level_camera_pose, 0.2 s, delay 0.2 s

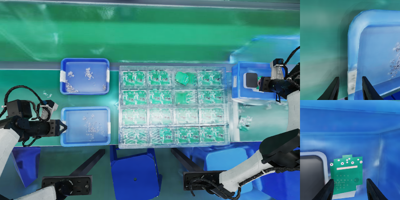R 621 784 166, 21 93 30, 98 -20 -7, 51. L -343 792 -48, 31 95 -3, 95 -31 5, 36. Camera 816, 7 99 10, 100 -7 0
R655696291521593530598480493051 L414698238531595497595469505036

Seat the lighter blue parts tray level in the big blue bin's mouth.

R655681291522592531598479492051 L414698238531595497595469504036
